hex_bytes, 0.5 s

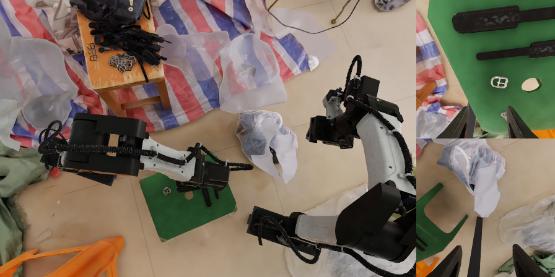R 387 777 167, 0 100 -1, 99 0 -14, 58. L 8 912 67, -6 100 1, 17 2 -99, 43. Camera 1239, 9 98 20, 100 -9 0

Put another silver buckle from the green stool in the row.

80080080080080080060C8248498818037FE8F988A
